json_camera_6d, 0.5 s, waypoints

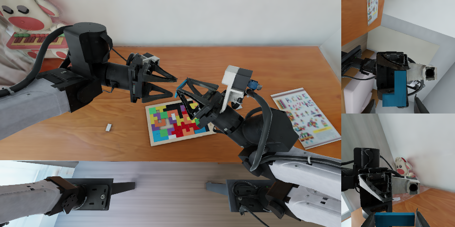R 38 -62 344, -77 -64 3, 51 -59 63, 44. L -3 -65 350, 98 18 5, 16 -65 -75, 41. Camera 558, 0 -42 -91
{"right": {"position": [0.038, -0.062, 0.344], "rotation": [0.385, -0.495, -0.779, 0.510, -0.590, 0.627], "gripper": 0.044}, "left": {"position": [-0.003, -0.065, 0.350], "rotation": [0.101, -0.742, 0.662, 0.158, -0.645, -0.747], "gripper": 0.041}}

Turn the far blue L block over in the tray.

{"right": {"position": [0.038, -0.062, 0.343], "rotation": [0.385, -0.496, -0.779, 0.508, -0.591, 0.627], "gripper": 0.038}, "left": {"position": [-0.005, -0.064, 0.348], "rotation": [0.114, -0.745, 0.657, 0.156, -0.640, -0.752], "gripper": 0.041}}
